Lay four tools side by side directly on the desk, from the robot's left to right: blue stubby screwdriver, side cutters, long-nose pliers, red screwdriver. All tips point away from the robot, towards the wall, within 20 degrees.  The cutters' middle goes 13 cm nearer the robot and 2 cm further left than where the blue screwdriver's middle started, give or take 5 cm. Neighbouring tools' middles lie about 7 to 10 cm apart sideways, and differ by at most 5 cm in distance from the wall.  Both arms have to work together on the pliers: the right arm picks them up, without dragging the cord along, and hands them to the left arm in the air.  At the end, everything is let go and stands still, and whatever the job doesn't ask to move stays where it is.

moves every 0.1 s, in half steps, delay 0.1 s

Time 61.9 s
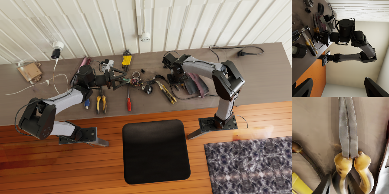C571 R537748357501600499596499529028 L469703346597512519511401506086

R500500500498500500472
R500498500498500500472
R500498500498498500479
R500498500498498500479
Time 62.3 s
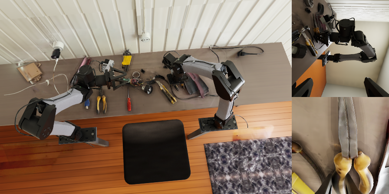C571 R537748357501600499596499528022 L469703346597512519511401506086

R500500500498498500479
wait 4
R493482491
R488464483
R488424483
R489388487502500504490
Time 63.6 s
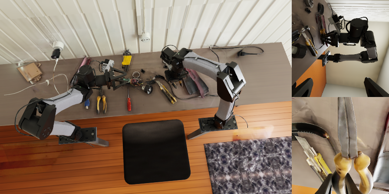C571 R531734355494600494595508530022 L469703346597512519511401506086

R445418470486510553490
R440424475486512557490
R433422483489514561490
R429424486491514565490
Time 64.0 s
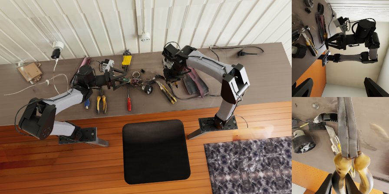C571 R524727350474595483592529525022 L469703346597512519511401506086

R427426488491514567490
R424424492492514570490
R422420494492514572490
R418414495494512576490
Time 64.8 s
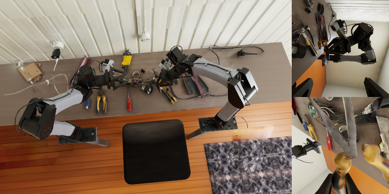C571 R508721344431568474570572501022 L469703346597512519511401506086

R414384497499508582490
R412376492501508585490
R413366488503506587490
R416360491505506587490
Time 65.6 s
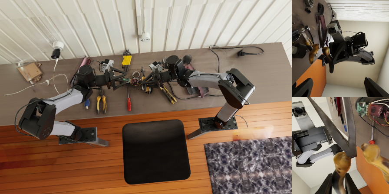C571 R490712342405523478527595482021 L469703346597512519511401506086

R467404488508502551490
R475406491511504549490
R480408496513506546490
R484412498513508544490
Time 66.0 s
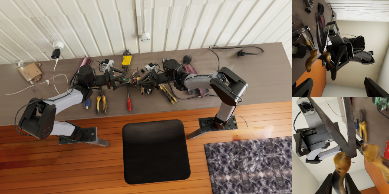C571 R485709340403510477515596478021 L469703346597512519511401506086

R486418496512508542490
R486420496512508540490
R490422497512508536490
R496424500514508534490
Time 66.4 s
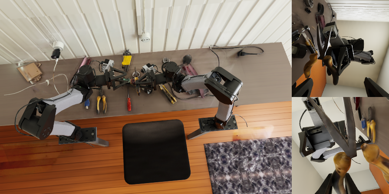C571 R482707339403503478508597476021 L469703346597512519511401506086

R502424502515508532490
R504428502517508528490
R504430500515508526490
R504434500515506526490
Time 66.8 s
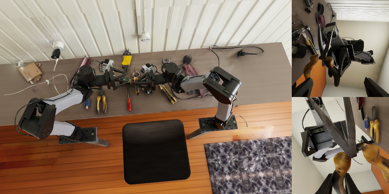C571 R481706339402500479505597476021 L469703346597512519511401506086

R504436498515506526490
R506440499514504524490
R506448497514502520490
R506454497510500515490
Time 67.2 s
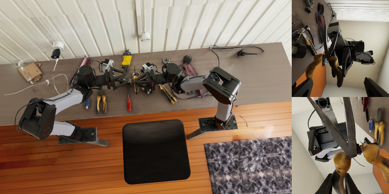C571 R481703340402496481500598478021 L469703346597512519511401506086

R504462496509500513490
R504472496507500509490
R502486498
hold
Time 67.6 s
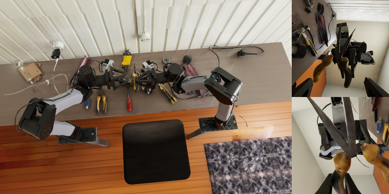C571 R481698339402490481494598482021 L469703346597512519511401506086

R498506500
R498506500
R498506500
R500506502
R500506502
R500506502
R500506502
R500506502
R500506502
R500506502
R500506502
R500506502
R500506502 L519502508502504500500
R500504502 L536506516504506502500
R500504500 L537508514504506502500
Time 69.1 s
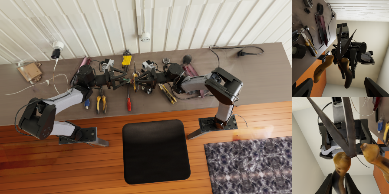C571 R481698339402490481493598482021 L470702346598511519510401505086

L537522514
L533528512
L535526512500502504500
L531522511
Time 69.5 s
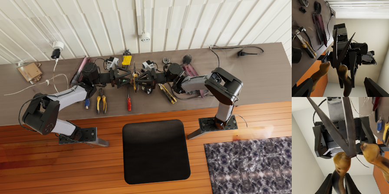C571 R481698339402490481494598482021 L475703348598512516511401503086

L525520511
L523522509
L523524507
L523522507
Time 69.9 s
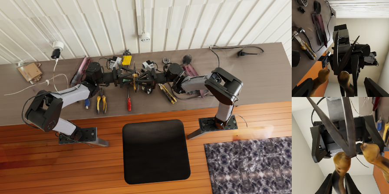C571 R481698339402490481494598482021 L478704349598512516512401502086

L523522509
L519520508
L513518505
L510518505
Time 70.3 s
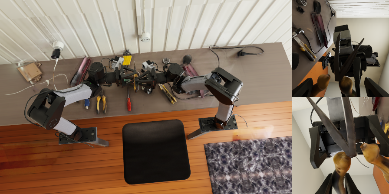C571 R481698339402490481494598482021 L481705349598512516512401502086

L508516503
L508516503
L508518503
L506516503
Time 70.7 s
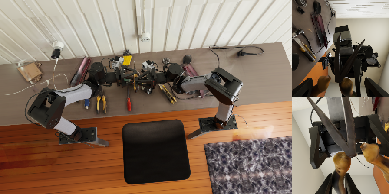C571 R481698339402491481494598482021 L481705349598512516512401502086

L504508500
hold
hold
hold
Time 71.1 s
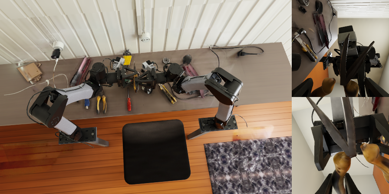C571 R481698339402491481494598482021 L482707350598513516513401503086

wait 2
L500492500
L502482500
L502484500498502500460
L500490498496502502460
L499494494496502502460
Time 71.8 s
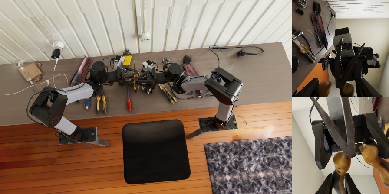C571 R482698339402491481494598483021 L482705351598512517512401501057

L497496494498502502460
L497498494498500502460
L497498494498500502460
L497498494498500502460
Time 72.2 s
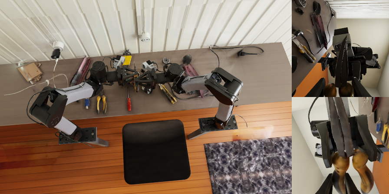C571 R482698339402491481494598484020 L483705351598512516512401502045

L497498494
L497498494
L496500496
L496502496
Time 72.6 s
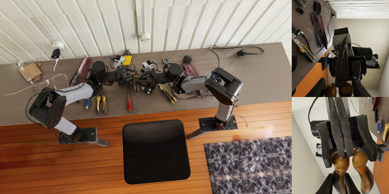C571 R481698339402490481493598483020 L482704350598513517513401503045

L498502498
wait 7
L498502496
L498502496
hold
hold
L500502496
hold
R498502502500500500514
R498502502500500500511
R498500502500500500509
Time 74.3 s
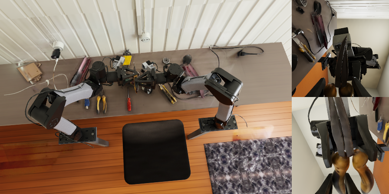C571 R481698339402490481494598483026 L482705350598514516513401504045

L502492504
L502492504
L502492504
L502492504
L502492504
R528502505 L472490499504500500490
R555506510 L442490494504500502490
R557506510 L441492490
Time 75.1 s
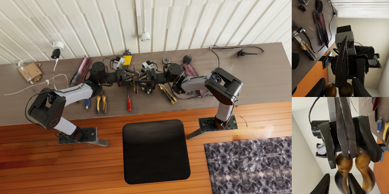C571 R482698339402491481494598482031 L481705349598514515514401504045

R576506506505498492500 L445508488498500516490
R583502499511496487500 L458528483495504528490
R587508497516496484500 L462540482490502535490
R580524501521496470500 L462544484489502543490
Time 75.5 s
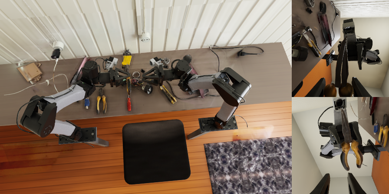C571 R492696344402492484494599486031 L472705347597520516520402503045

R571546498523494458500 L465542486491502549490
R569556497522494448500 L463546488492500555490
R566552499524494446500 L457554487491498559490
R566550499526494447500 L454560481491498563490
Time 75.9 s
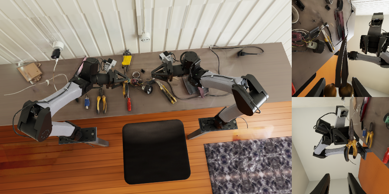C571 R503694348401509486509600501031 L468710344590541512541409505045

R569556493524494444500 L454560477489498565490
R573562492522496444500 L454558477489498565490
R575558494524498442500 L457556473489500565490
R577554496526498443500 L454562475487500567490
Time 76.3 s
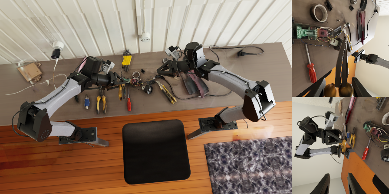C571 R510695350406532489530594516031 L463716342576564512564423507045

R577546498528498445500 L452566475486500569490
R579544499528498445500 L450570476484498571490
R581542499528498445500 L447568474484498571490
R580538501528498445500 L444564476484498571490
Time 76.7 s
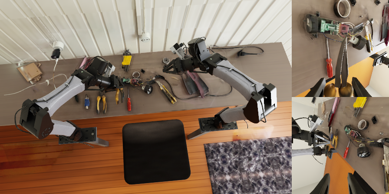C571 R519697353416554498550581530031 L459723339555583509583445508045

R580532501528500447500 L442562476486498571490
R582530503528500447500 L440562475486496571490
R582528505530500447500 L437564473486496571490
R584526507530500447500 L436576475487494567490
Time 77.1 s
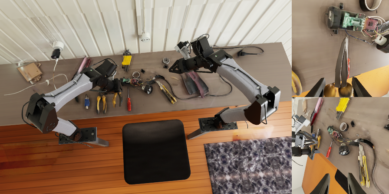C571 R527699355430570509567562541031 L455731336530595505595470507045

R584526509530500447500 L438586477489492563490
R566522503521500458500 L446566482491492549490
R564520503518500460500 L454570483492492537490
R562518503518500460500 L457572485493492529490
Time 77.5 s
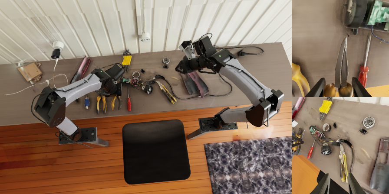C571 R536700358445581521578541548031 L452740335511599503599489507045

R558514500518500464500 L460574482491492525490
R558512502518498466500 L466558484491494523490
R556510502518498466500 L471538487494494519490
R552512500516498468500 L473526487496494520490
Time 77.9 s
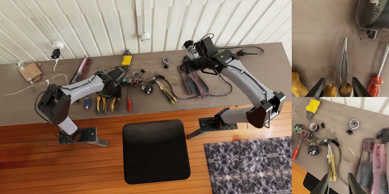C571 R542701360456585530583525550031 L450746334507600502599493508045

R549514497513498469500 L469526485494494519490
R537514492507498477500 L468526482492494521490
R533518490504498478500 L466526480492494521490
R533520490502498478500 L468522480492496519490
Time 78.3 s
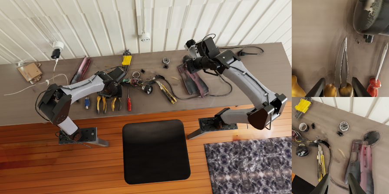C571 R546700363465586537585513551031 L450747335506600503599493509045

R533520490504498478500 L472514481492498515490
R536520488504498478500 L481506486493498509490
R534520486504498478500 L489502491495498506490
R528524483500496482500 L493500493
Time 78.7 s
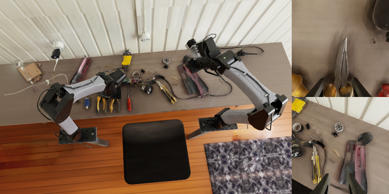C571 R549699364469586542586506551031 L447749333500600501599500510045

R524528483496496483500 L496500496
R520532480494496485500
R518532480493498487500
R518532480493498487500
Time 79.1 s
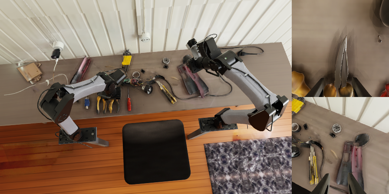C571 R550699364471585544586503551031 L446749333499600500599501511045

R518532480493498487500
R514526481493498489500
R509516487495498493500
R505506492
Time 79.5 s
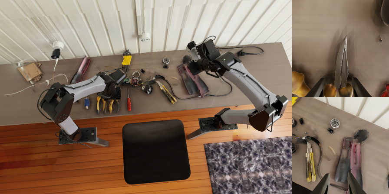C571 R551702362474587541586501552031 L446749333499600500599501511045

R502504496
hold
hold
hold
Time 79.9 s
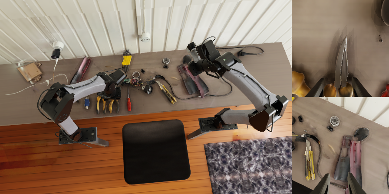C571 R552703362475588541585500552031 L446750333499600500599501511045

hold
L502502500
L502508502
L502508502500502498514
L504506502500502498512
L506504505502502498510
L505504507
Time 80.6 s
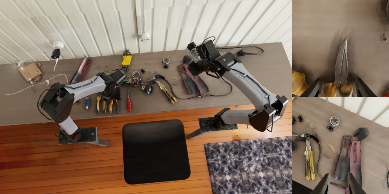C571 R552703362475588541585500552031 L446750332498600499599502511056

L505504507
L505504507
L506474505
L506444505
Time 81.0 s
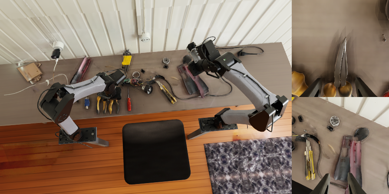C571 R552703362475588541585500552031 L446750332498600499599502511056

L498400504502498496500
L493358507507494495500
L467340506511482489500
L442342500513472489500
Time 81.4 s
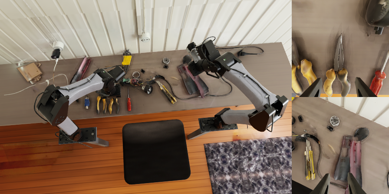C571 R552703362475588541585500552031 L447739334500600502599499511056

L416356493511464491500
L412362492511460491500
L424376494511464491500
L434388493509468491500
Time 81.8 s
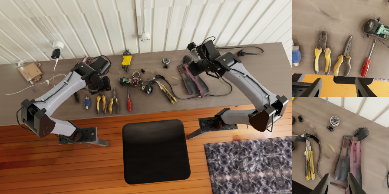C571 R552703362475588541585500552031 L437717335506599510596491527056

L457426491505478494500
L475454491502486496500
L487474491500492498500
L492476495502494496500
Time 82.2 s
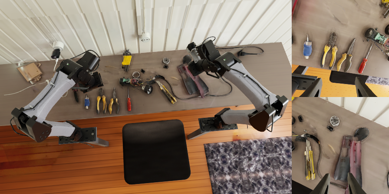C571 R552703362475588541585500552031 L431709335507599513593489536056

L494476499504494496500
L496476500504496496500
L496476502507496495500
L498482502504498496500
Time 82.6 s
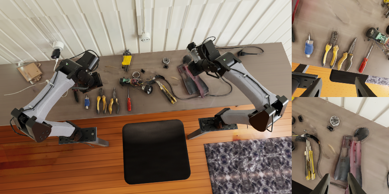C571 R552703362475588541585500552031 L430708334507599513592489537056

L498490500
hold
hold
hold
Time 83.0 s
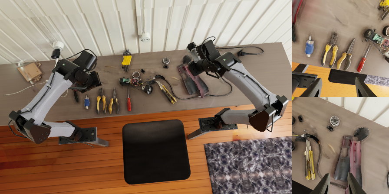C571 R552703362475588541585500552031 L430705334508599515592487538056

hold
hold
hold
hold
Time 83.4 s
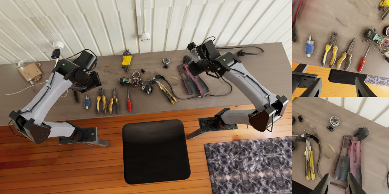C571 R552703362475588541585500552031 L430705334508599515592487538056

hold
hold
hold
hold
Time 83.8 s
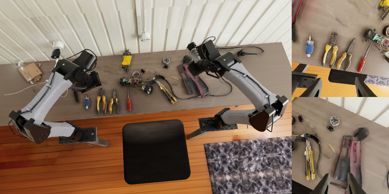C571 R552703362475588541585500552031 L430705334508599515592487538056

hold
hold
hold
hold
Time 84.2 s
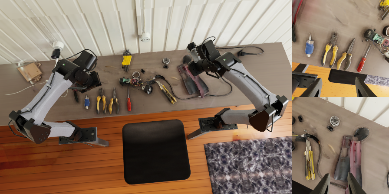C571 R552703362475588541585500552031 L430705334508599515592487538056

done
